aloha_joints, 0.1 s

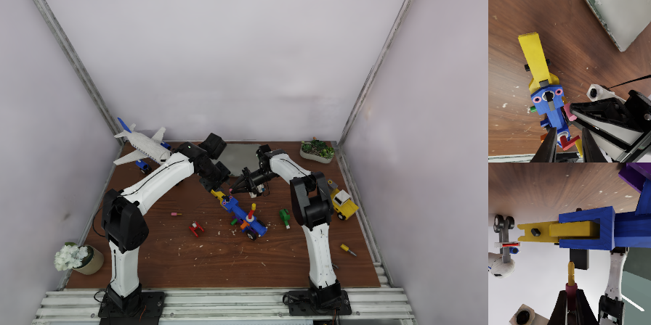R joints 18 129 101 -59 -68 93, 367 -20 127, -27 88 -38, -96 -29 0, 10. L joints -35 116 110 -65 11 -74, 362 12 167, 16 -35 -92, 58 -72 38, 26. Camera -120 -53 896, 63 -1 -78, -1 -100 1
[-0.613, 2.025, 1.913, -1.130, 0.196, -1.298, 0.28, 0.308, 2.252, 1.762, -1.027, -1.189, 1.627, 0.11]

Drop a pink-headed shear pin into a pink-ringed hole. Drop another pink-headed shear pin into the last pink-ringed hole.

[-0.613, 2.025, 1.913, -1.130, 0.196, -1.298, 0.28, 0.307, 2.267, 1.745, -1.002, -1.200, 1.631, 0.00]
